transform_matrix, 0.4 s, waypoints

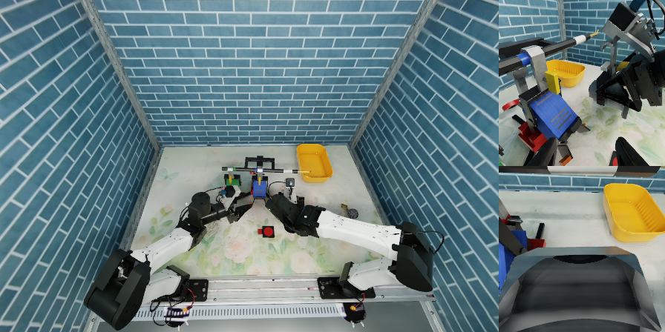R 288 -101 167, 83 -9 -55, -7 -100 7, 67. L 264 62 195, 45 -88 -13, -89 -45 3, 54. Camera -127 61 877, 64 -2 -77, -2 -100 1
right matrix: 0.555 -0.066 0.830 0.288 0.022 -0.995 -0.093 -0.101 0.832 0.070 -0.551 0.167; gripper: 0.067
left matrix: 0.084 -0.891 0.447 0.264 -0.106 -0.454 -0.885 0.062 0.991 0.027 -0.133 0.195; gripper: 0.054

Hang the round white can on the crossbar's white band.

right matrix: 0.510 -0.089 0.856 0.294 -0.010 -0.995 -0.097 -0.097 0.860 0.041 -0.508 0.189; gripper: 0.026
left matrix: 0.051 -0.910 0.412 0.263 -0.109 -0.415 -0.903 0.060 0.993 0.001 -0.121 0.206; gripper: 0.055
